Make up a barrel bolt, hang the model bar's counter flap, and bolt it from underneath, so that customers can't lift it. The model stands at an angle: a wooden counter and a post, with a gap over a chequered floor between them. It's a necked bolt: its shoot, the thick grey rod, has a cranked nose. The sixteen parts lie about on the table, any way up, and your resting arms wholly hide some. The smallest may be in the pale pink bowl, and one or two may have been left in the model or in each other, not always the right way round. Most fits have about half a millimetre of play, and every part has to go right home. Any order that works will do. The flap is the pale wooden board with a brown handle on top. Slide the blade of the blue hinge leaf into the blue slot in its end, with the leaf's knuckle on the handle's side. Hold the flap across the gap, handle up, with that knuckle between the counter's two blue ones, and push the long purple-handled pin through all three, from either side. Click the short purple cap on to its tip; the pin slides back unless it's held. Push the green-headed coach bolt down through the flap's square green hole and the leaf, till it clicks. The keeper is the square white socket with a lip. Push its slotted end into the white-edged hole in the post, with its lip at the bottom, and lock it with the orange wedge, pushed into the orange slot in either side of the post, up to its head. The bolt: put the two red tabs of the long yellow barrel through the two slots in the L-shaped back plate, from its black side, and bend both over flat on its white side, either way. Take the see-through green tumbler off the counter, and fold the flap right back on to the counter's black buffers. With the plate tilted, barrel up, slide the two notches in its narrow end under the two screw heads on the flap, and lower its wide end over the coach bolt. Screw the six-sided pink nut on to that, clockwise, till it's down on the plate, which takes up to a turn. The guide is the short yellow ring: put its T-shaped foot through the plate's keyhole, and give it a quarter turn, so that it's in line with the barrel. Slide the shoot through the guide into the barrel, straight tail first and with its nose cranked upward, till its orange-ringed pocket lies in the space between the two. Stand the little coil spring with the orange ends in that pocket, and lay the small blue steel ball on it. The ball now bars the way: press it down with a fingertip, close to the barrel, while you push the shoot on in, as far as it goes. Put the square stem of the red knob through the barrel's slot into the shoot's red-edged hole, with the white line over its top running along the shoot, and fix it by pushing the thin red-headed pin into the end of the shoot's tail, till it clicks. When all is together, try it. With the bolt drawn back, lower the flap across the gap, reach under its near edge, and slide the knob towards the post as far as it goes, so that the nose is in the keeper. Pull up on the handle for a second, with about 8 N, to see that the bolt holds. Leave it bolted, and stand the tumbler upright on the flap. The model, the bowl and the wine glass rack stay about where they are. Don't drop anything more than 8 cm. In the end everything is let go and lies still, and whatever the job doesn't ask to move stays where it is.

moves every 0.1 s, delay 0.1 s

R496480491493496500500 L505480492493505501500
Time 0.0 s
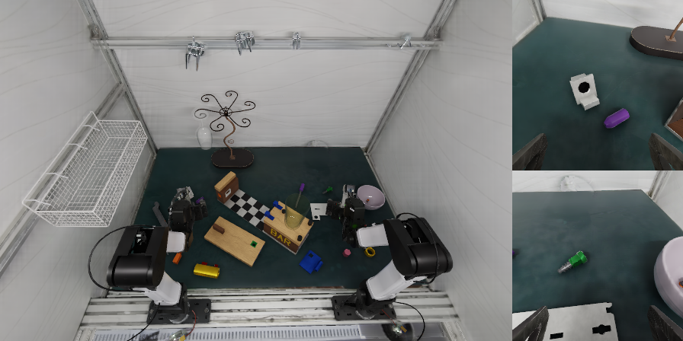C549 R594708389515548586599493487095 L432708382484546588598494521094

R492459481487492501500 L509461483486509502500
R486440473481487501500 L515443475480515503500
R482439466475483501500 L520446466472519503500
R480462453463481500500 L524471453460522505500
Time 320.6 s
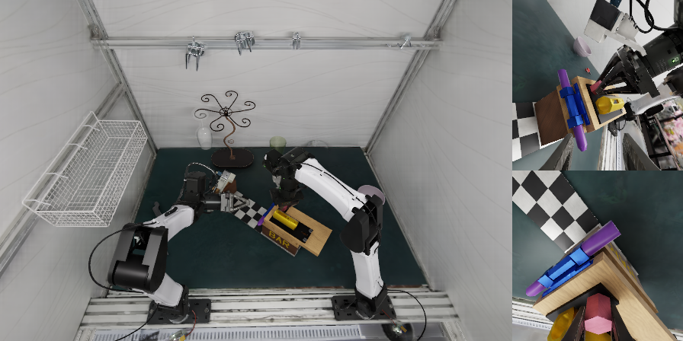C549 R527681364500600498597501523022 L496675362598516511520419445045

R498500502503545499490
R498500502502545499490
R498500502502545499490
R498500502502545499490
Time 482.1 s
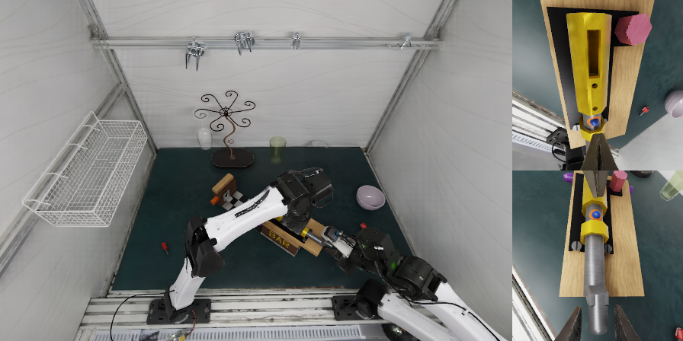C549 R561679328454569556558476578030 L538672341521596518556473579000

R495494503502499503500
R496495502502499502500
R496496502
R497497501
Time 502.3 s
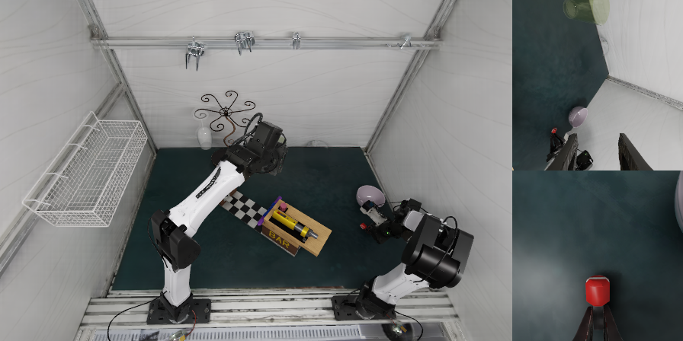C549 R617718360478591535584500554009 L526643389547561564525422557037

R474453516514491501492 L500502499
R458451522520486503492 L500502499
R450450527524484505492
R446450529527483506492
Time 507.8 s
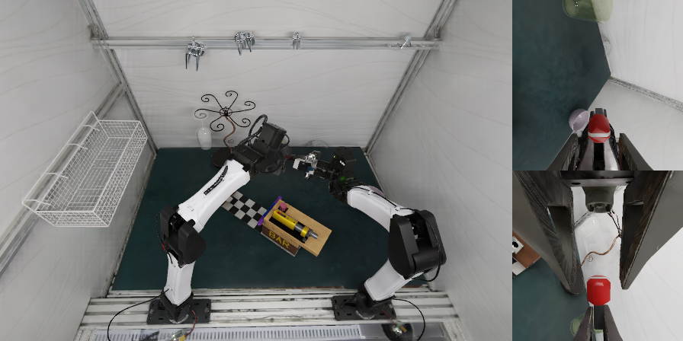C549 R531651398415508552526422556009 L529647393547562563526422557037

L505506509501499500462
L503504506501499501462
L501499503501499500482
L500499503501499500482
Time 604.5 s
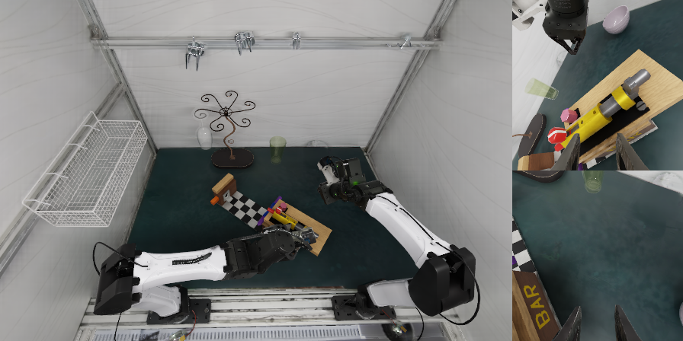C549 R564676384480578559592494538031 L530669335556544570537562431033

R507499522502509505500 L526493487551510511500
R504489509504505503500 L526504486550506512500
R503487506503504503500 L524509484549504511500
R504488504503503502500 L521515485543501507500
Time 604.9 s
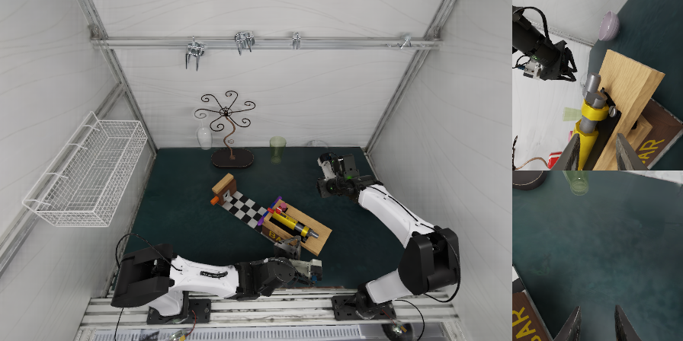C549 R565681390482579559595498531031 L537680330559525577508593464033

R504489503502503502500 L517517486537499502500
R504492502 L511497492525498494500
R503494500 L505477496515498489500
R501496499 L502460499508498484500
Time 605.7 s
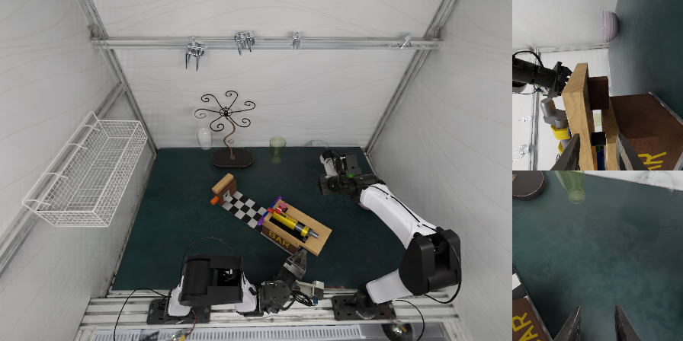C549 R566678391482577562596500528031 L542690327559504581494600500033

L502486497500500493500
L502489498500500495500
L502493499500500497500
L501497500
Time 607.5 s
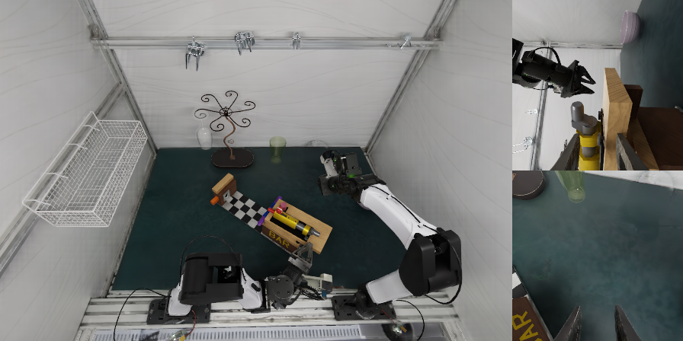C549 R566678391483577561596500528031 L546682329557496582505600501033

L508515514499501504500
L508514514499501504500
L508514514499501504500
L508515514499501504494
L508514514499501504494
L507514514499501503488
L507512514499501503490
L507510514499501502494
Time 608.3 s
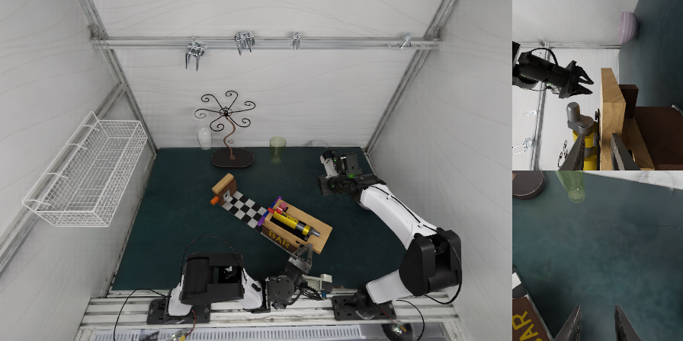C549 R566678391483577561596500528031 L546684329557498582503600501021

L507508514
L507508514
L507508514
L506503514497501499500
L505498515495501496500
L505493515493501494500
L504487516492501492500
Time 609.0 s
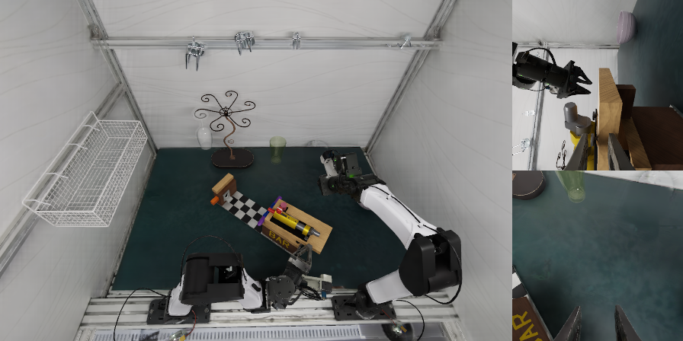C549 R566678391483577561596500528031 L546684330557499582503600499018

L500475518489501486500
L497464520487501480500
L492452523484500474500
L487444526482498470500
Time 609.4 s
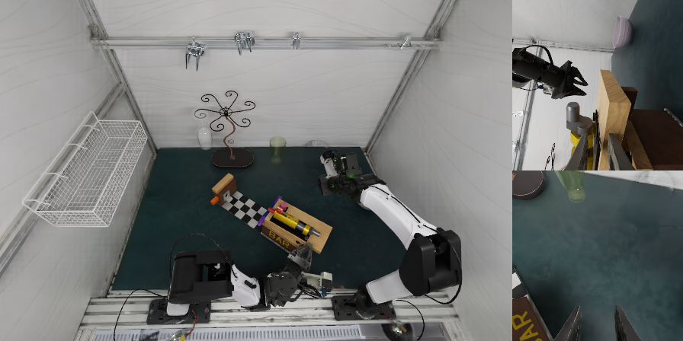C549 R566678391483577561596500528031 L546681330560504580509599489018

L482444529481497468500
L483463518481501474500
L485482514480504480500
L483489517479504483500
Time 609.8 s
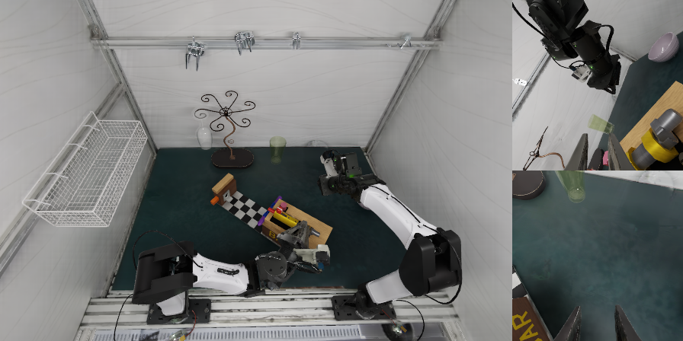C549 R566678391483577561596500528031 L539659338556494583544586476018

L480490519479503482500
L478489520479503481500
L478493520479504481500
L477495521478505481500
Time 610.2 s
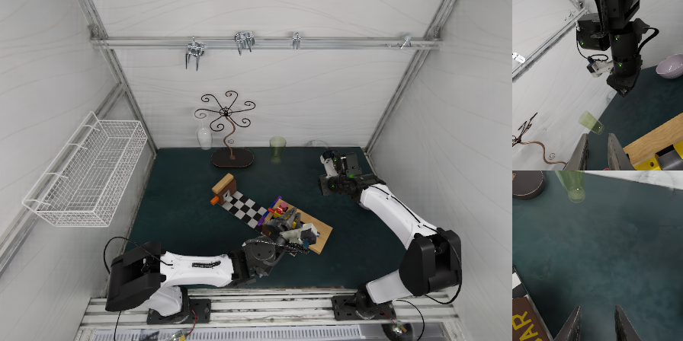C549 R566678391483577561596500528031 L531650345555494583563568463018

L476498521478505481500
L476501521478505481500
L476505521478506481500
L475509522478506481500
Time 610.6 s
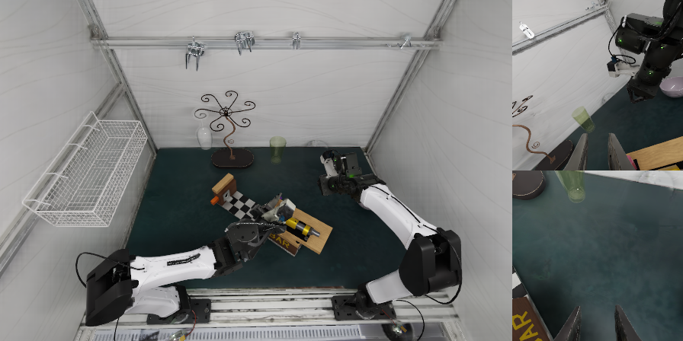C549 R566678391483577561596500528031 L520644352554494584577544453018

L475512522478506480500
L475516522477506480500
L476522521477506480500
L475526521476506480500
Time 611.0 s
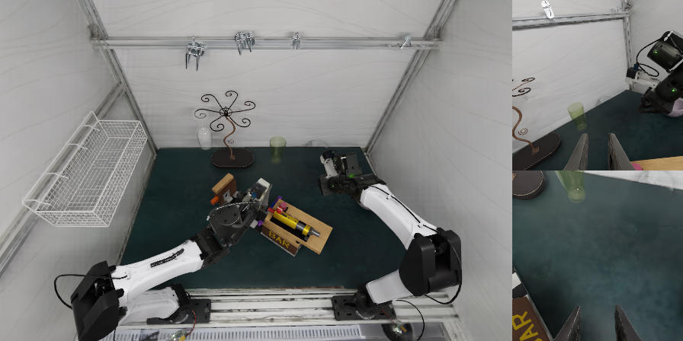C549 R566678391483577561596500528031 L509640361553494585584516448018

L476529520476505479500
L476529520476504479500
L487526512482504485500
L497521504487504492500
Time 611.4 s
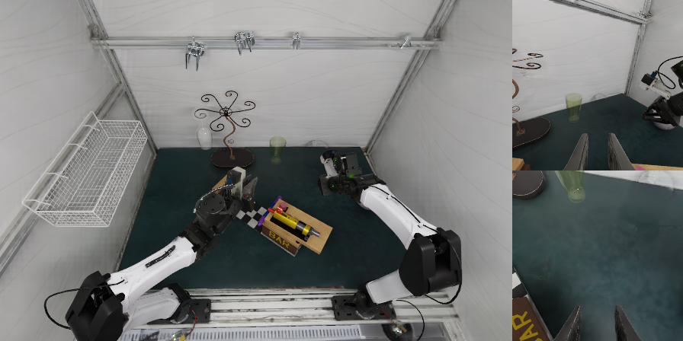C549 R566678391483577561596500528031 L498644368551497586585487449018

L504518499492505497500
L504516499494503500500
L503516499495503501500
L502517500495502502500
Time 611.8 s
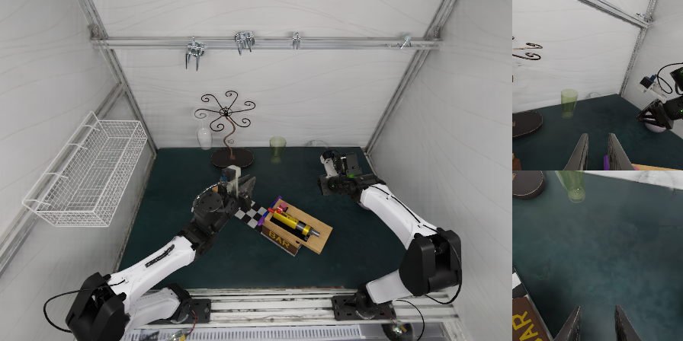C549 R566678391483577561596500528031 L498645369553497585582479447018

L502515500496501502500
L501511501497500502500
L500507502
L500505502
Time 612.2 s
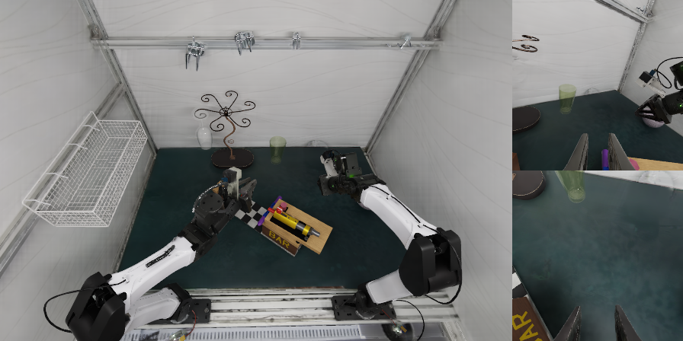C549 R566678391483577561596500528031 L499648368555500584582478447018

L500504502
L500502501
hold
hold
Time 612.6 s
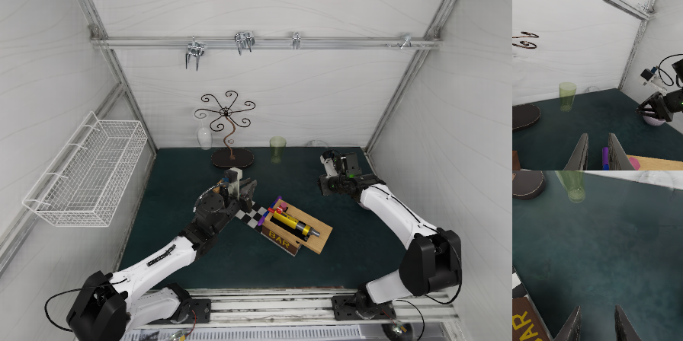C549 R566678391483577561596500528031 L499649368555502584582478447018

hold
L489505508495498494500
L479510516489497487500
L472517521484496481500
L473519521482497478500
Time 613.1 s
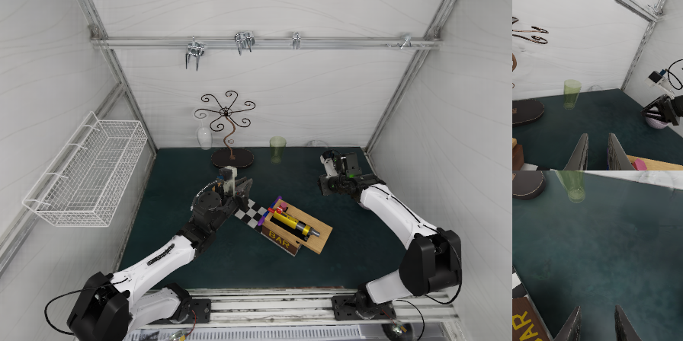C549 R566678391483577561596500528031 L494651372551504586583470452018

L478520518482499476500
L480518517483500475500
L482519515484500474500
L483520514485500474500
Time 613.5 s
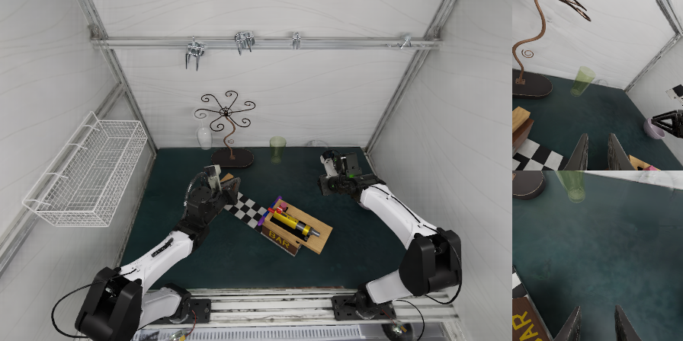C549 R566678391483577561596500528031 L484662379547512588577445467018

L486521512485501474500
L487521512485501474500
L490522511485501474500
L492523510486501474500
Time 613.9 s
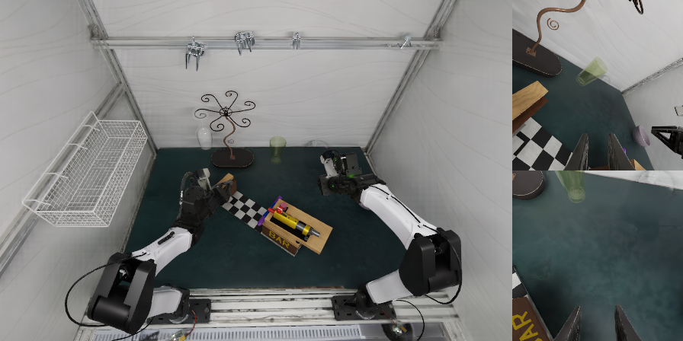C549 R566678391483577561596500528031 L477673383547519586562423483018

L494526508486501475500
L495526507486501475500
L498524505487501475500
L500522505489501476500
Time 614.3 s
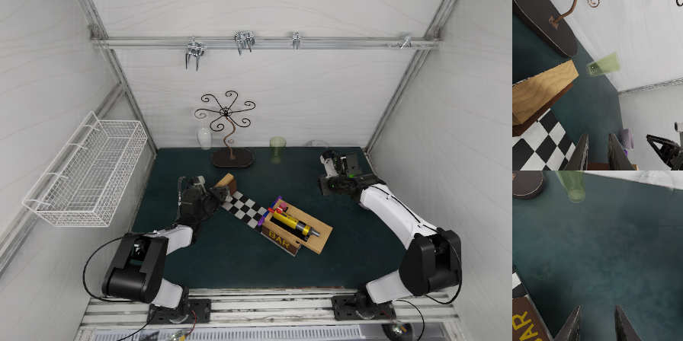C549 R566678391483577561596500528031 L473687386550525583542409502018

L503514503492501480500
L503506502496501484500
L504498502500501487500
L503497502501501489500
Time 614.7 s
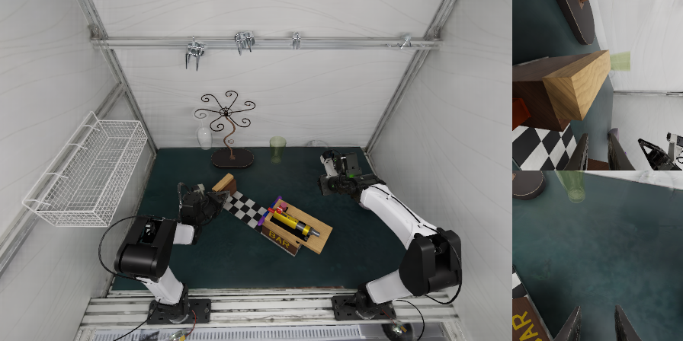C549 R566678391483577561596500528031 L473696386554527580525404515018

L502500502500501491500
L502501502499501491500
L502502502499501492500
L502503501499501492500
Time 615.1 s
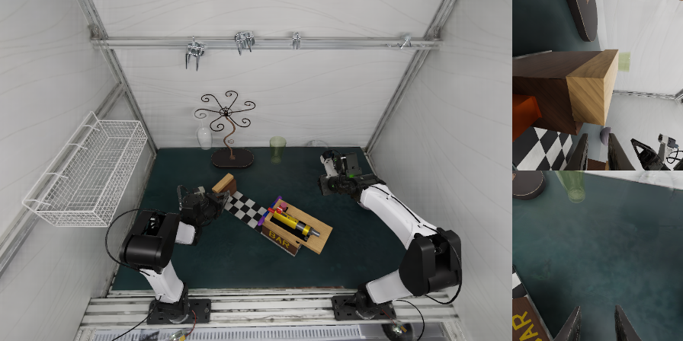C549 R566678391483577561596500528031 L474698386556525579517403519018

L502500501501501494500
L501496501502500496500
L501493501503500498500
L501492502503501499500
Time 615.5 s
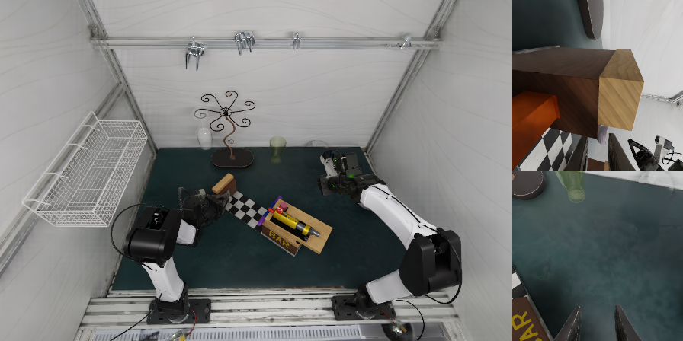C549 R566678391483577561596500528031 L474700386557525578512403522018

L501493501503501499500
L501493501503501499500
L500494502503500499512
L500496501502500500512
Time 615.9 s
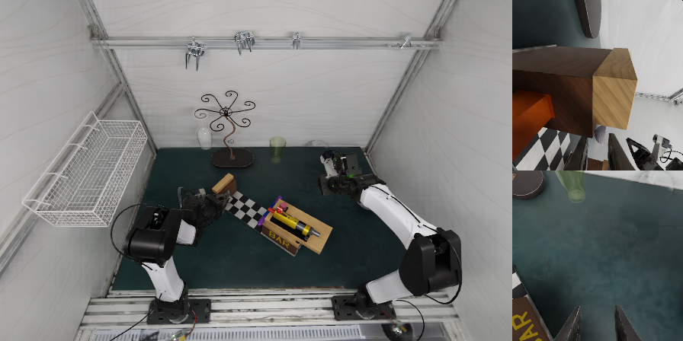C549 R566678391483577561596500528031 L474699386558523578511403521020

L500498501501500500507
hold
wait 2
L494499493
L488499484
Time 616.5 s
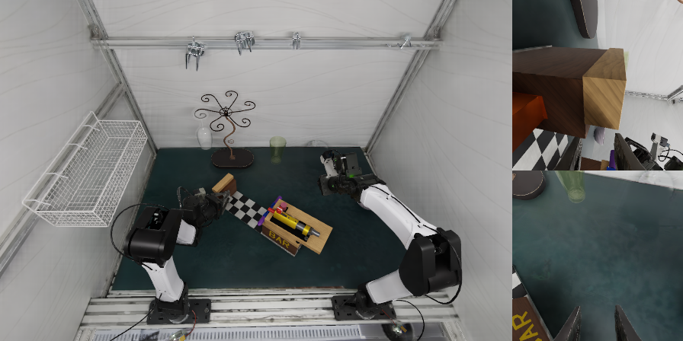C549 R566678391483577561596500528031 L474699386558522579511402519029

L483499477501500501500
L484494475503501501500
L491491484504502502500
L498492491504502502500
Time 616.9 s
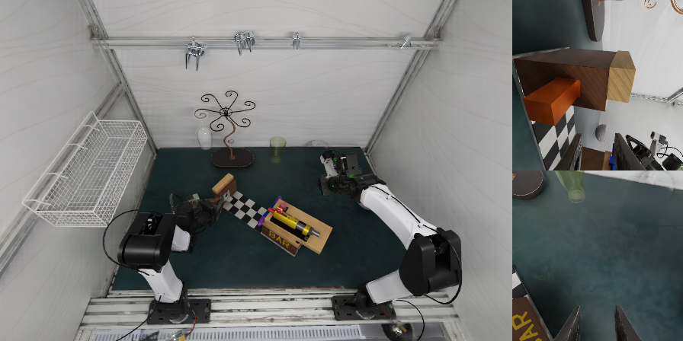C549 R566678391483577561596500528031 L468700380556524579510403522029

L502494496503502501500
L502498497
L502498497
L502498498
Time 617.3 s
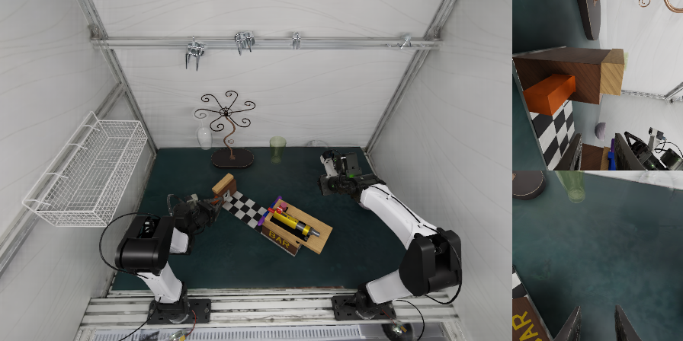C549 R566678391483577561596500528031 L468699379557522579510403520029

L501498498
L501497499
L501497499
hold
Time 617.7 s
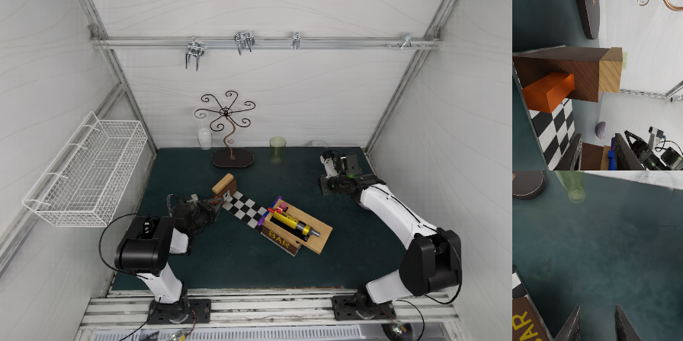C549 R566678391483577561596500528031 L468698378557522579511402519029

hold
hold
hold
L509481494505501508514
L517461488511502516514
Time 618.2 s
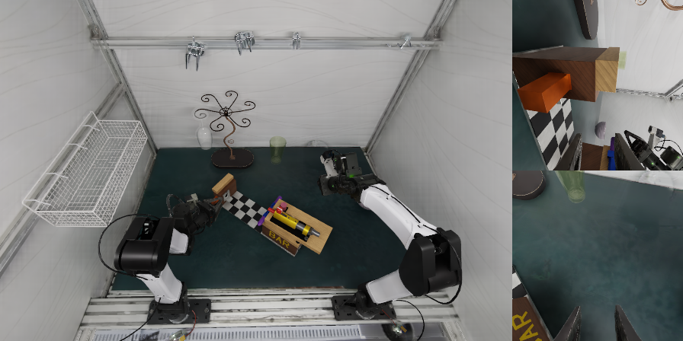C549 R566678391483577561596500528031 L468697378557521579512402518033

L526450481518502525508
L529458478520501532500
L527480479518498538500
L525490482518496541500
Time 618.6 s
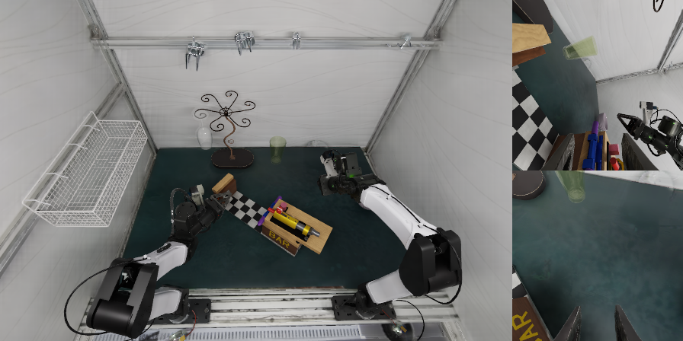C549 R566678391483577561596500528031 L480677370560512579532406490043

L523492485520495543500
L523490486523494544500
L522489487526494544500
L522488486528493544500
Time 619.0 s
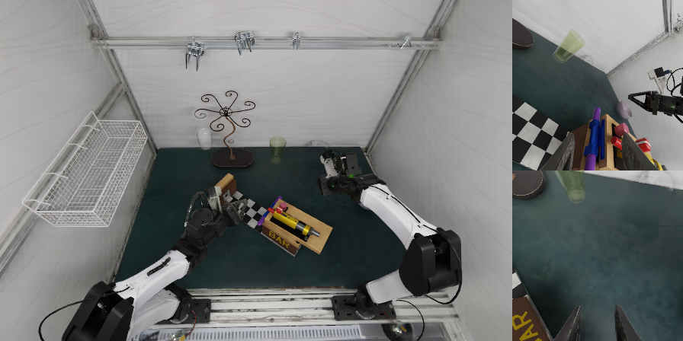C549 R566678391483577561596500528031 L492672361558515580563429467043

L521488487529493544500
L522486487530493543500
L522488488531494543500
L524491488532494543500
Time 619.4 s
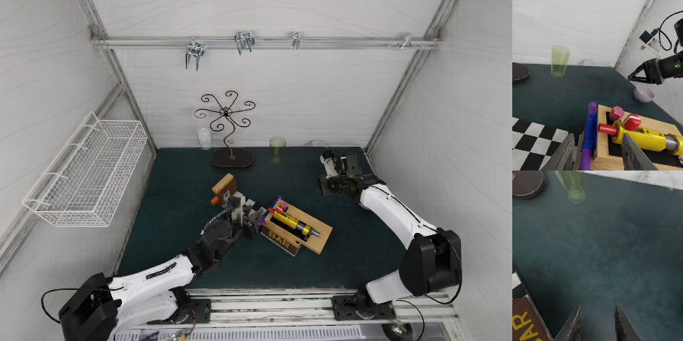C549 R566678391483577561596500528031 L505668352555515582583478448043

L526492487532495542500
L528489486533496540500
L529488486534496538500
L530490485534497537500
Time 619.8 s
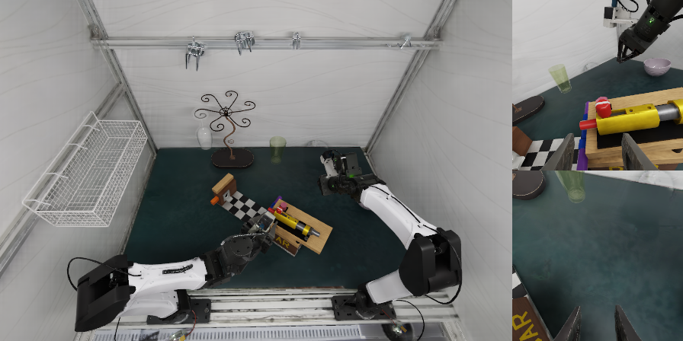C549 R566678391483577561596500528031 L515670345553513584580525445043

L531494484534497537500
L532495482534498536500
L534499481533499535500
L535502480533499535500
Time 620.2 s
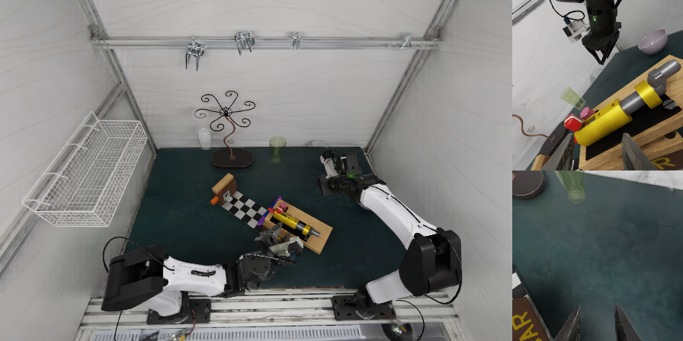C549 R566678391483577561596500528031 L526672338553508584557570457043

L535510480532500535500
L536516479532500535500
L533528481529500531500
L531537483527500528500
